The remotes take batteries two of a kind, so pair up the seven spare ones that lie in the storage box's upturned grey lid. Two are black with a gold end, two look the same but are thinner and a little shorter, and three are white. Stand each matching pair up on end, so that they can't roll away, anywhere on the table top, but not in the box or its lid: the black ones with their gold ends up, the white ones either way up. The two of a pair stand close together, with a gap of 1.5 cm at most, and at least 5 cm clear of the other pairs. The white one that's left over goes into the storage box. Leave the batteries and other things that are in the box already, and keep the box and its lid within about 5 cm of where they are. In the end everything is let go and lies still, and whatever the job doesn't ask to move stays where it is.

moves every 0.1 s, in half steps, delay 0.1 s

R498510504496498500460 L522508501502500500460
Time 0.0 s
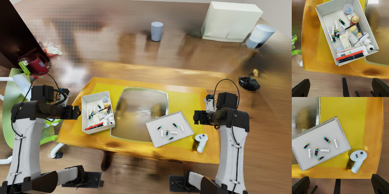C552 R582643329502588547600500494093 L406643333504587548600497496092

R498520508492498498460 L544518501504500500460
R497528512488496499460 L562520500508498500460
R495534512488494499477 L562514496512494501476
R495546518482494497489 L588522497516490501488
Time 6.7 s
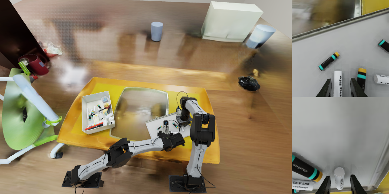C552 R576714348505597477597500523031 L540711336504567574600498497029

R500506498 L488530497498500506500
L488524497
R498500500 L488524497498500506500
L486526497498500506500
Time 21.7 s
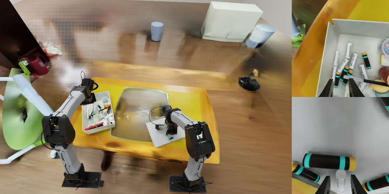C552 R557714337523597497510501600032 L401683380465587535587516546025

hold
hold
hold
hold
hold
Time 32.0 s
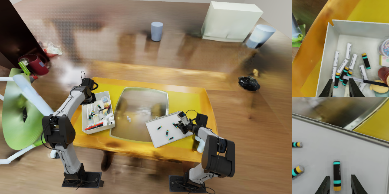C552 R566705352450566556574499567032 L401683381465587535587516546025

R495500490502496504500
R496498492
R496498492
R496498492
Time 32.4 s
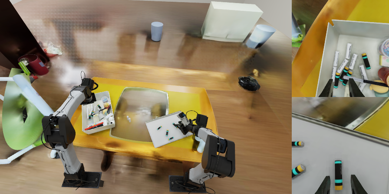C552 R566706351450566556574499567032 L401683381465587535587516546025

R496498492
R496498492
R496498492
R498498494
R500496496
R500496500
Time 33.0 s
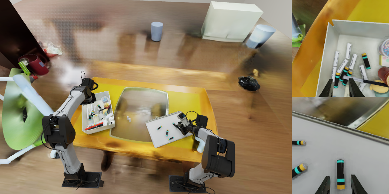C552 R565706350448565556573500568032 L401683381465587535587516546025

R500496500
R500496500
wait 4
R500514502
R502546502
R500564496
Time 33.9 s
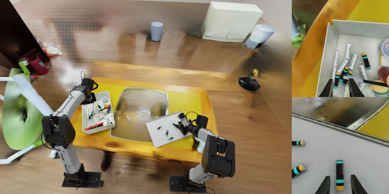C552 R565706352449563559573496568032 L401683381465587535587516546025

R497558486490500503500
R497532488492500502500
R500510500
R500508500
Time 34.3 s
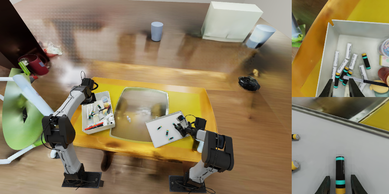C552 R565712350448564557573498568032 L401683381465587535587516546025

R500510498
R500510498
R500510498
R500510498
R500510498
R500508498
R500504500
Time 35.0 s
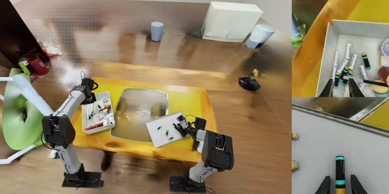C552 R565713350448564556573499568032 L401683381465587535587516546025

hold
hold
R500502500498500500468
R500502500498500500468
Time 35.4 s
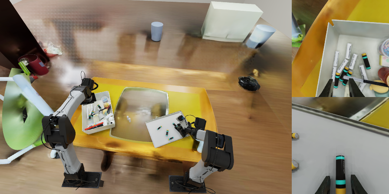C552 R565714350448564556573499568013 L401683381465587535587516546025

R500502500498500500488
R500500502500500500488
R500500500498500500488
R502472508502500498490
R505442514
R505422518509492485490
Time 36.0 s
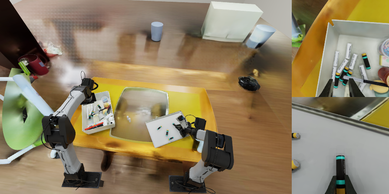C552 R564713348446566553573504568013 L401683381465587535587516546025

R503408524518482473490
R457404519527458446490
R410406507532440426490
R372430495535426412490
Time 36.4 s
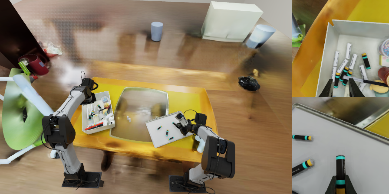C552 R556702347448573545558491581014 L401683381465587535587516546025

R369456492537426406490
R373480487532430404490
R381484487532434402490
R382478497536434404490
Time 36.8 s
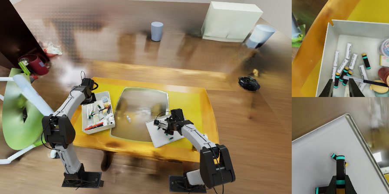C552 R529699340465587534503465594014 L401683381465587535587516546025

R382480503536434404490
R378478507538434404490
R374472509541432407490
R368468512543430409490
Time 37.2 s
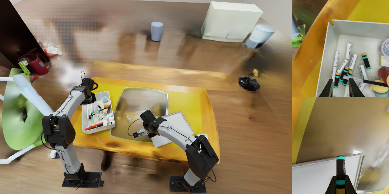C552 R505700334494594533447469579014 L401683381465587535587516546025

R364466512543428411490
R379476513539434422490
R393486516538440432490
R433506518531454448490
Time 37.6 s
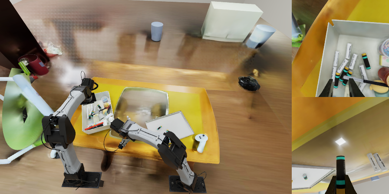C552 R482701332516587546412491547014 L401683381465587535587516546025

R461522522528466462490
R485524519521480477490
R493518518517488487490
R501512512513494489490
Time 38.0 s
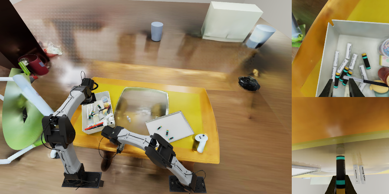C552 R477707333519581555406499535014 L401683381465587535587516546025

R506512506511496489490
R506508506510498491490
R506504504510498491490
R506504502508498492490
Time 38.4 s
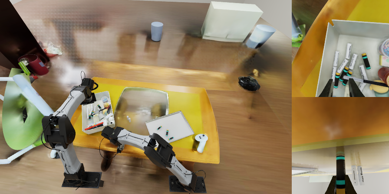C552 R477708334520580556406499534014 L401683381465587535587516546025

R506504502506498492490
R506504502506498492490
R506504502506498492490
R506504500506498492490
R504504500506498492490
R504506500506498492490
R506504500506498492490
R506504502506498492490
R506504502506498492490
R506504500506498492490
R504504500506498492490
R504504500506498494490
R506504500506498494490
R506504500506498492490
R506504500506498492490
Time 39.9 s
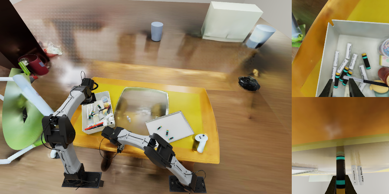C552 R477708334520580557406500533014 L401683381465587535587516546025

R504504500506500494490
R506504500506500494490
R506504500506498494490
R506504500506498494490
R506504498506498492490
R504504496504498492490
R506504498504500494490
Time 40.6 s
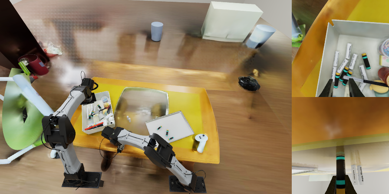C552 R477708334520579557406500533014 L401683381465587535587516546025

R504504500504500494540
R504504498504500494540
R502504498504498494529
R502502498506500496500
R502500498506500496500
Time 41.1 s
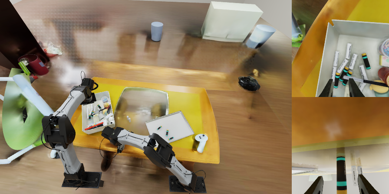C552 R477709334520579557406500533054 L401683381465587535587516546025

R504500498504500494500
R506500500504500494500
R502500500506500496500
R496472496506500498500
R492446494506500500500
R486424497508504504500
R478410495509508512500
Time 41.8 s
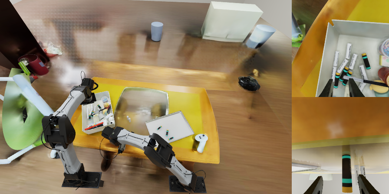C552 R479705334524580556406504534054 L401683381465587535587516546025

R506408494506542528500
R532410494503574544500
R558432501505600554500
R579448513507614560500
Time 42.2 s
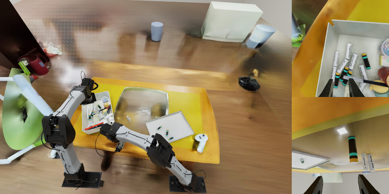C552 R484697331530584545418499557054 L401683381465587535587516546025

R593460515509622558500
R603470506507624552500
R600478500505626546500
R598484500504626542500
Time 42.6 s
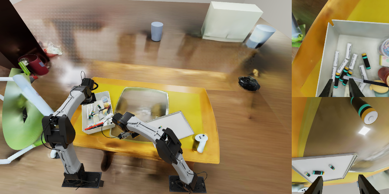C552 R501696334532591526469484594054 L401683381465587535587516546025

R594482501504628538500
R592480501506630536500
R590478501506630532500
R588480501504630528500
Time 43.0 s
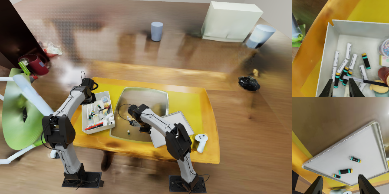C552 R518697336528596504536485592054 L401683381465587535587516546025

R586482503503630524477
R586482503501630520477
R586484501499630516489
R586486501497630514500
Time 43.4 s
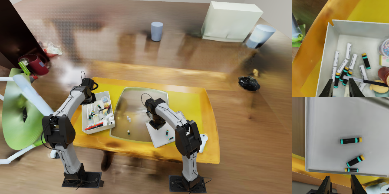C552 R534698339515598487587493549032 L401683381465587535587516546025

R574492500495618510500
R562496500494606508500
R536506498494584504500
R522516497496570502500
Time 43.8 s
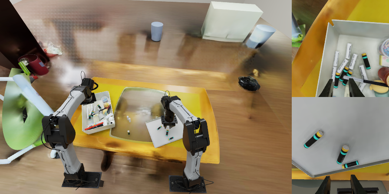C552 R547701339500597477600499494032 L401683381465587535587516546025

R506522498498544500500
R502528498500526500500
R500524498500514498500
R502520496498508496500
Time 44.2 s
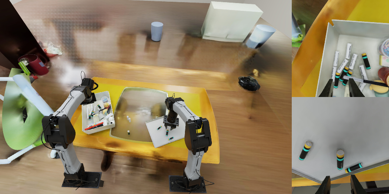C552 R547705339494597477597501477032 L401683381465587535587516546025

R504512498500506496500
R504510498
R506506498
R506502498
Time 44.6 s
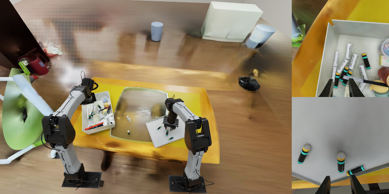C552 R547706339493597477597501476032 L401683381465587535587516546025

R506502500
R506502500
R506502500
R506502500
R506502500
R506502500
R506502500
R506502500
R504502500
hold
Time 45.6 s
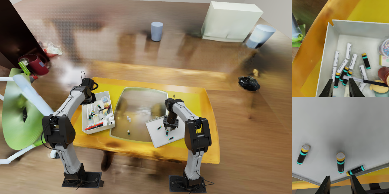C552 R547706339493597477597501474032 L401683381465587535587516546025

hold
hold
R502516500
R502548500
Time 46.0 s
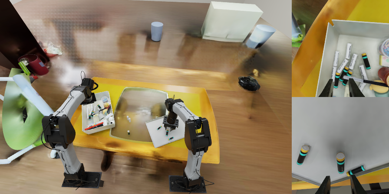C552 R547707339493597477597501474032 L401683381465587535587516546025

R502560494
R503544490494498496500
R503520490494498496500
R502504500
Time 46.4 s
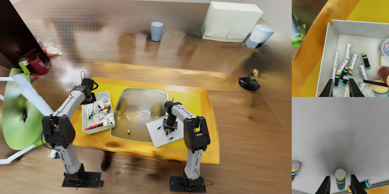C552 R547715338493597476597500474032 L401683381465587535587516546025

hold
hold
R500500500500498498469
R500502500500498498469
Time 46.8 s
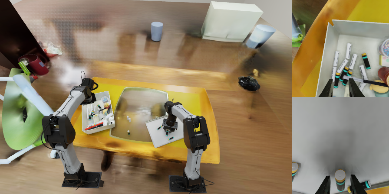C552 R548715339494597477597500474013 L401683381465587535587516546025

R500502500500498500488
R500500500500498500488
R500500500500498500488
R498474506502498500490
R497448512506498500490
R495438518518492505490
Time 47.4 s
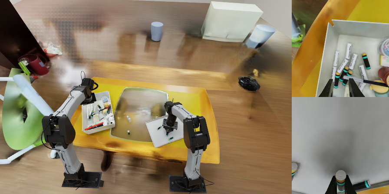C552 R548713337494596474597499474013 L401683381465587535587516546025

R494434526535486508490
R479418521555472515490
R464408508567462520490
R444418493571454520490
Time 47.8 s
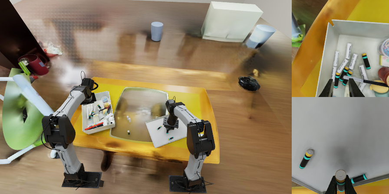C552 R547705341489599498598510482013 L401683381465587535587516546025

R423434480569450520490
R408456469565448520490
R404468468563450520490
R396468468565450520490
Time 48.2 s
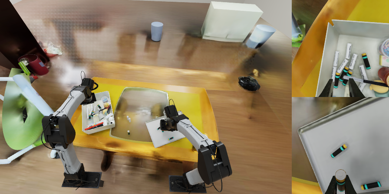C552 R533698340475590535597522513013 L401683381465587535587516546025

R390466468565452520490
R384464469567452518490
R382466469567454516490
R378468467567458514490
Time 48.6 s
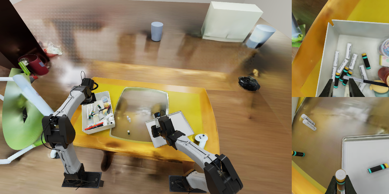C552 R512692337450564558585523547013 L401683381465587535587516546025

R374468467565460510490
R372492469558466507490
R372516471552470503490
R411548477540480498490
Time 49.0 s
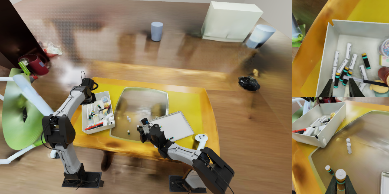C552 R488686333430532564569511571013 L401683381465587535587516546025

R449566485530486494490
R482570493520492493490
R494568494514494491490
R496554492508496494490
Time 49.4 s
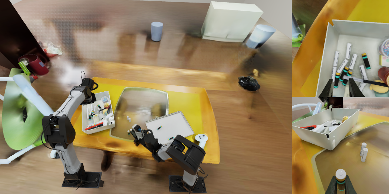C552 R482697332426523563566502576013 L401683381465587535587516546025

R496544494506496494490
R496530494504496496490
R494520494
R494508494
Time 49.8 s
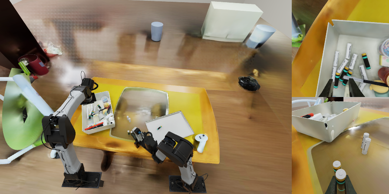C552 R482704332426524563565500576013 L401683381465587535587516546025

R494502494
R494496494
R494496494
R494496494
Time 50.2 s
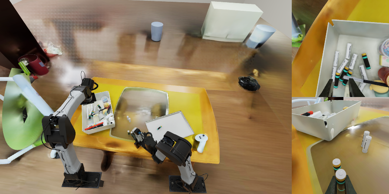C552 R482705332426524563565500576013 L401683381465587535587516546025

R494496494
R494496494
R494496494
R494496494
R494498496
R496498496
R496498498
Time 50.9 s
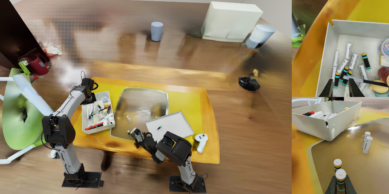C552 R482704332426524563565499576013 L401683381465587535587516546025

R496498498
R496498498
R496498498
R496498498
R496498498
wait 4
R496506502
R494518502
R492524502
R492516502
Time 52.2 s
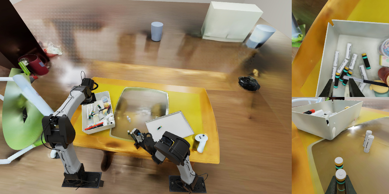C552 R481707331426524562564499577013 L401683381465587535587516546025

R492502504
R496502504
R496502504
R496502504
R496502504
R496502504
R496502504
R496502502
